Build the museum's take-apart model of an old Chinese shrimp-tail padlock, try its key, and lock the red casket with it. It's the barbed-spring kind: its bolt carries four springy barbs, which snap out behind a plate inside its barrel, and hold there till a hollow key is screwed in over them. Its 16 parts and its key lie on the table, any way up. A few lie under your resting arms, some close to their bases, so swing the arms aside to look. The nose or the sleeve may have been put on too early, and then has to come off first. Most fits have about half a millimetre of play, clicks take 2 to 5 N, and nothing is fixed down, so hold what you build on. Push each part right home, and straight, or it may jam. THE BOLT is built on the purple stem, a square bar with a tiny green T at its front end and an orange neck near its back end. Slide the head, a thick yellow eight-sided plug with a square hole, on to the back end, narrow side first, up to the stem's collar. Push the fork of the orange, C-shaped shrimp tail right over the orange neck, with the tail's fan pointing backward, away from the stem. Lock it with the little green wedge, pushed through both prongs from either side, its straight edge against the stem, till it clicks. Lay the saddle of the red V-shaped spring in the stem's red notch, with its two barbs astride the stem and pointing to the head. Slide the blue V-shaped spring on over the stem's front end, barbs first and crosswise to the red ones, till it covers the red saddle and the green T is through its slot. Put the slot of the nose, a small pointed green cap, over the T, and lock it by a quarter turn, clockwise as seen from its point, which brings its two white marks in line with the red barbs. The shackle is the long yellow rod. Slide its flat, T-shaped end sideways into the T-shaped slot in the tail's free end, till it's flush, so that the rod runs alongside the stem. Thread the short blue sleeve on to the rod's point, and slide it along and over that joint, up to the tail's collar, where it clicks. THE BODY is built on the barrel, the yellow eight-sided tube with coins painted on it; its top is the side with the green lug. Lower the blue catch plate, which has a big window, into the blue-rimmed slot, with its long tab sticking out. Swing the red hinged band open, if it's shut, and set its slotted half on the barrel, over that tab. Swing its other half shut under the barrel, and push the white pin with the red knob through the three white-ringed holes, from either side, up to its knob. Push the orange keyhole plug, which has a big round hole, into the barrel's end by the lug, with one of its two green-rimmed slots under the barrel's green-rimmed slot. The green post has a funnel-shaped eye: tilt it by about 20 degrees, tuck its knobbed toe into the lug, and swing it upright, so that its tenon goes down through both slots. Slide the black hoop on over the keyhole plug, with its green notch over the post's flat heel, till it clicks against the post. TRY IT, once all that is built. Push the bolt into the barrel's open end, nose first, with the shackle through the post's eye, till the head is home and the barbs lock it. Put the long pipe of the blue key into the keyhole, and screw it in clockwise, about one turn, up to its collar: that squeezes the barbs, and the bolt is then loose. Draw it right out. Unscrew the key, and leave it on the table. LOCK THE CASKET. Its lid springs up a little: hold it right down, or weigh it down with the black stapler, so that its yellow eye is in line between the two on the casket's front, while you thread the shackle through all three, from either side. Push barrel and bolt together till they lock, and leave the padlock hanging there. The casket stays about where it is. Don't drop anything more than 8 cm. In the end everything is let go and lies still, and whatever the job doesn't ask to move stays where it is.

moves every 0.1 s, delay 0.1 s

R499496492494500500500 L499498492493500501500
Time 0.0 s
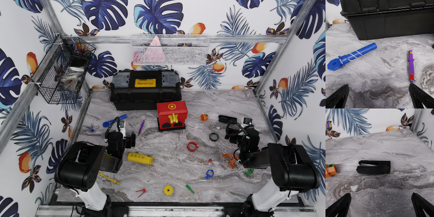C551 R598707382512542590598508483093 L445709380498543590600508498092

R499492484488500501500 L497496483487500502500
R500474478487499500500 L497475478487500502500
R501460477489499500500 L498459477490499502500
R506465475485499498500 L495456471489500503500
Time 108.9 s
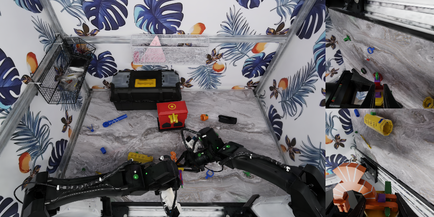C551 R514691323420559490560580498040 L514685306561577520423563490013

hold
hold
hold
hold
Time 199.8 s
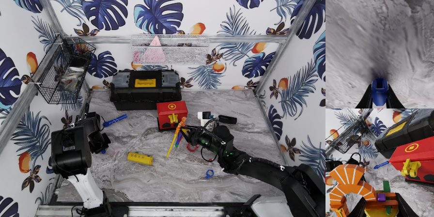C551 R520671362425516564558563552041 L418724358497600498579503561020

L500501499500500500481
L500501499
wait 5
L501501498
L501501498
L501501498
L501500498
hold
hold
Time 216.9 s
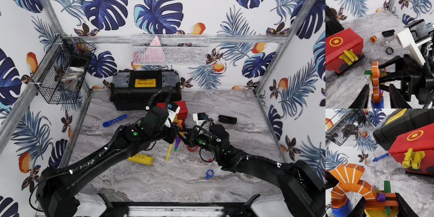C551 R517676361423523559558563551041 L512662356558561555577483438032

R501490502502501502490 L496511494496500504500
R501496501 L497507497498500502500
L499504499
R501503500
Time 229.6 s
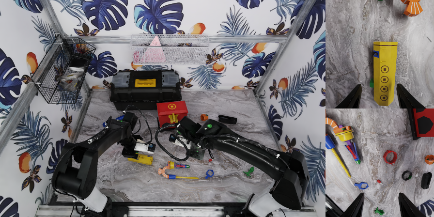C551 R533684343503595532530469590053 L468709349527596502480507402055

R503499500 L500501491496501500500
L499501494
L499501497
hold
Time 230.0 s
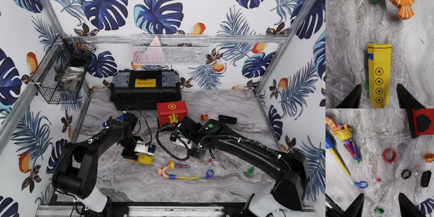C551 R534684343503595532531469590053 L469709347528596498479504402055

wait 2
L501507500
L503514500499500500500
L504519501498501500500
L505519504
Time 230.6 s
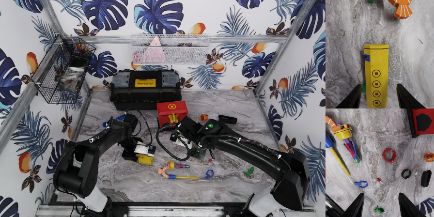C551 R534684343503595532531469590053 L469712345527596495478501402055

L505513506
L506510506
L505508506
L505509505
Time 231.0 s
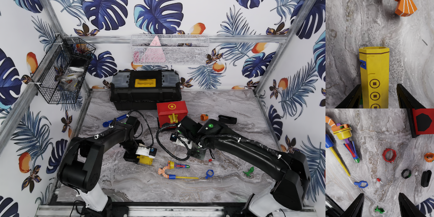C551 R534684343503595532531469590053 L470716345527596493477499403055

L504509504
L505509504
L505509505
L504507505
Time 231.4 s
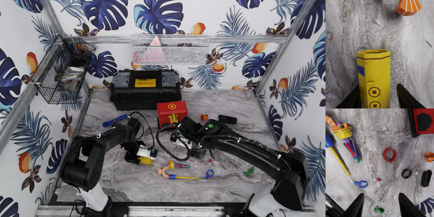C551 R535684343504595532531469590053 L471719345527596493476500403055

L502504505
L502502505
L502501504
L501501504
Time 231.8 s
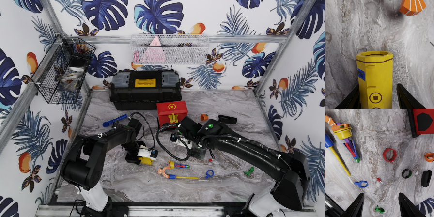C551 R535684343504595532531469590053 L471720345527596494475501403055

L501501503
L501501503
L501500502
hold
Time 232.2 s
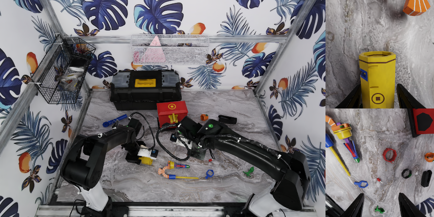C551 R535684343504595532531469590053 L471720346527596495477502403055

hold
hold
hold
L500500500500500500460
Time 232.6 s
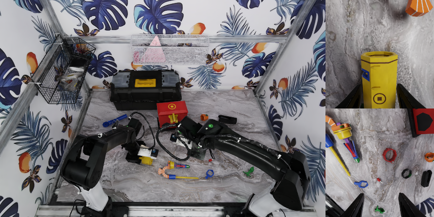C551 R535684343504595532531469590053 L471720346527596495478502403055

L500500500500500500460
L500500500499500500460
L500500500500500500460
L500500500500500500460
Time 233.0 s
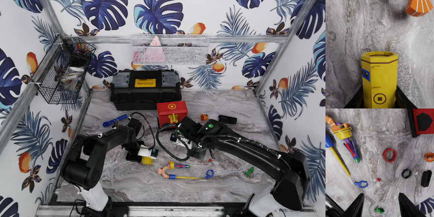C551 R534684343504595532531469590053 L471720346527596495478502403041

hold
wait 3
R502507493498487495470 L510479507503501494490
R503513487496474489470 L520459515507502488490
R507521479494463485484 L538449528517506477490
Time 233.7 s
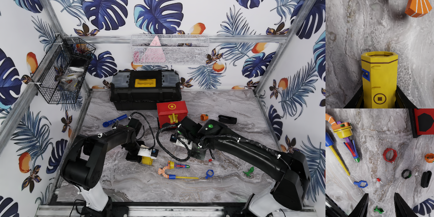C551 R535685342505595531526469591032 L472719346529596495478502403041

R508522475494458484500 L553445538527510467490
R509523470493455484500 L559446535531514462490
R510522469492454485500 L560447531533517460490
R512522470491454485500 L555444522534520461490
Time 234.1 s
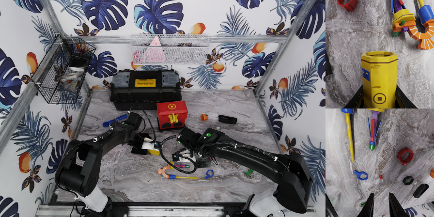C551 R539694335510596526486476596024 L485708354554584509475525407041

R514523470490454485500 L552438517535521462490
R509523474492456487500 L545434510535521465490
R505524478494458490500 L538434505534521468490
R511530483494470492500 L528443499530518474490
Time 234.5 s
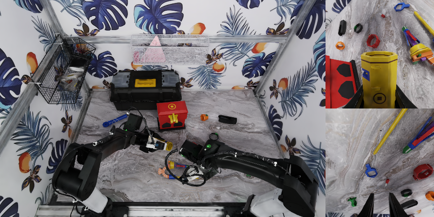C551 R544703326515596522445490583024 L498698357580559514474554420041

R518537487493481492500 L521451496525515479490
R514527492495489495500 L513462496519510485490
R504514497497494498500 L508470499515507490490
R498504500499496500500 L505475502513504493490
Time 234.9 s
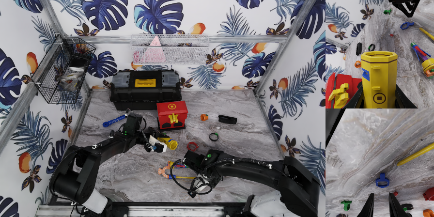C551 R549712321518596519430499571024 L504689355590542511476570432041

R498502499 L504479502511503495490
R500502498498498498500 L503481502510502496490
R502502497497498498500 L502482502509502496490
R502501497498499498500 L502484502508501497490
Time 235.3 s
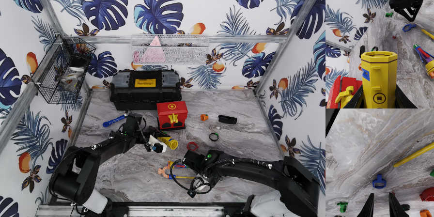C551 R548713322517596520428498570024 L504687355591539511477573436041

R502500497 L501490501505501498490
R502500498 L500496501
R502500498
R501500498
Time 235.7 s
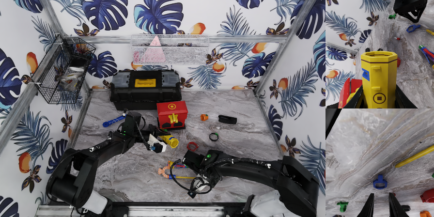C551 R548713322517596520428499569024 L505683355593536512478578441041

hold
hold
hold
hold
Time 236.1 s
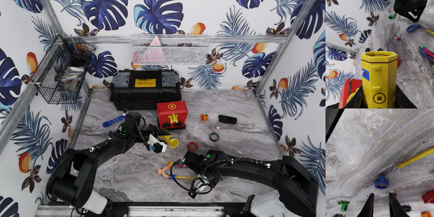C551 R549713321518596519428500569024 L505683355593536512478578441041

hold
R500506502
R502513503
R502518504
R504520505
R502516505
R500514506
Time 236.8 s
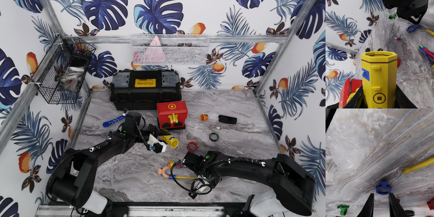C551 R550718322520596518428502570024 L505683355593536512478578441041

R499512505
R500512504
R501511503
R501511503
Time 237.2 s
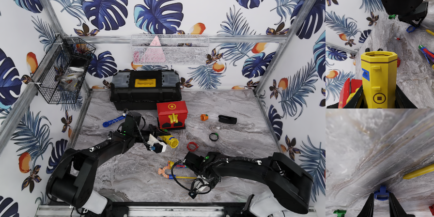C551 R550721323519596519428501570024 L505683355593536512478577441041

R502512504
R501510503
R501506502
R500504502
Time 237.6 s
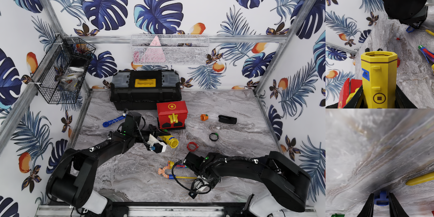C551 R551723323519596519428501570024 L505684355593536512478577441041

R500503501
R501503501
R502503500
R502502500
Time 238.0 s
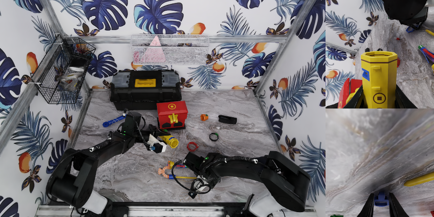C551 R551724324518596519428500570024 L505684355593536512478577441041

hold
hold
hold
hold
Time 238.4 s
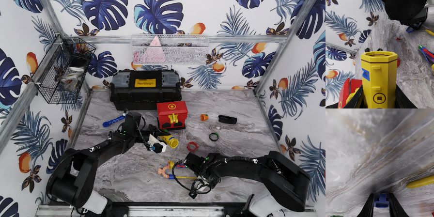C551 R551724324518596519428500569024 L505684355593536512478577441041

hold
R500500500500501500476
R500500500500501500476
R500500500500501500492
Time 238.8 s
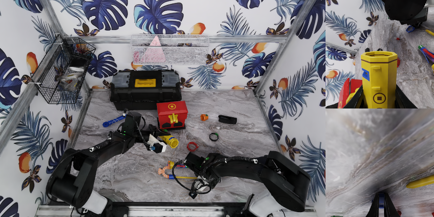C551 R551724324518596519428500569009 L505684355593536512478577441041

R500500500500501500492
R500500500500501500492
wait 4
R499480499500506502492
R497461498500513504492
R486451506503524513492
R476452513506533521492
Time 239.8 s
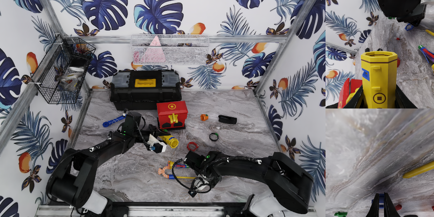C551 R550719324517597519433497574009 L505684355593536512478577441041

R475461515506539525492 L490508496498498503490
R474467515505542527492 L478515491496497506490
R471467518504543530492 L468522486495495508490
R468464521504544533492 L461525483495494509490
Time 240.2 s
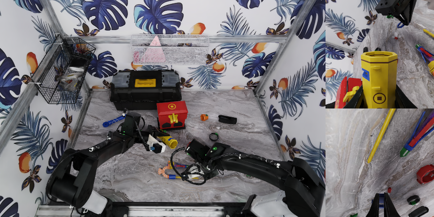C551 R543707329502598522467480592009 L502686355591539513477575438041

R465462524503544535492 L459526481495492509490
R463461526503544537492 L459526481496492510490
R463458527501543539492 L475519483498494508490
R464456528500542540492 L493512487501497505490
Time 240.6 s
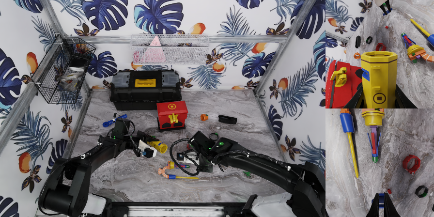C551 R537699335485595527515475596009 L490692351587547519477570432041

R465452529499541542492 L512505490504500502490
R464449530498540543492 L522500492505501500490
R465446530497539544492 L529494495506502498490
R466443531496538546492 L532489499507502497490
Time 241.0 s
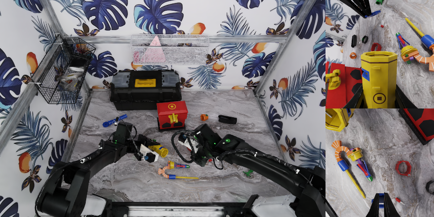C551 R531690341467588534559490581009 L494694348585549518474570434041

R468441530496535547492 L532489498506503497490
R470439530495533548492 L531490498504503497490
R474442527496529545492 L528491498504503497490
R478447524495526543492 L527490498504504496490
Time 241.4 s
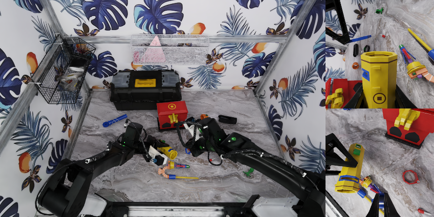C551 R525680348451576543582522553009 L504692345587546515471573438041

R481463514497519534492 L518491500504502497490
R485479505498514527492 L510493503503500497490
R488486502501508518492 L503494505503499498490
R490484504503504513492 L502495505502499498490
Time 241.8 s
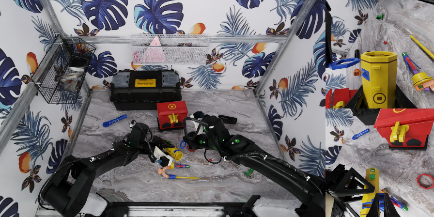C551 R522676350442565549582547533009 L509691344589545512471575440041

R489477505506501510492 L502496504
R489477505507500508492 L502496504
R490479504507500507492 L501496503
R491479504507499507492 L501497502
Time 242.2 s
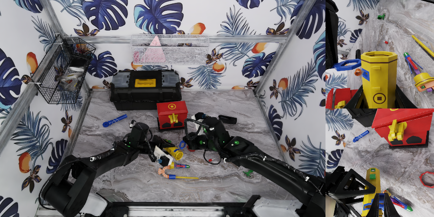C551 R522676351441564550581552529009 L509690344589544513472575441041

R492481503507499506492 L500498501
R495485503505500504492
R496492502503500502492
R498498501
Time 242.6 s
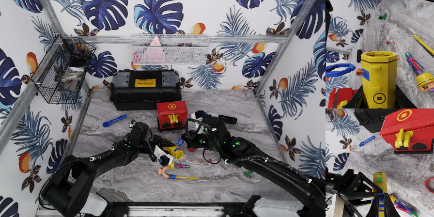C551 R520671351438558553578554533009 L510690345589543513472576441041

hold
hold
hold
hold
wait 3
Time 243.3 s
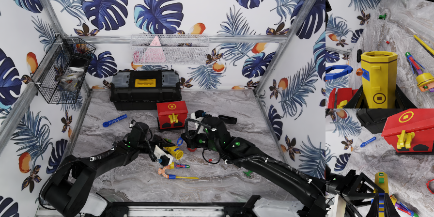C551 R519671351437557553577554533009 L510690345589543513472576441041

R500502499
R500503498500500500492
R500505496501501501492
R500506495
